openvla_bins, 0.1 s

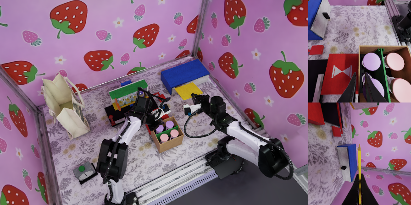R 215 -35 1115, -51 -56 65, -9 -72 -69, 3. L 39 102 1098, 64 18 75, 40 76 -52, 19. Camera 1096, -1 -56 -83

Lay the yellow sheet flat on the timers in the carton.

128 128 128 128 128 128 0 128 128 128 127 128 128 29
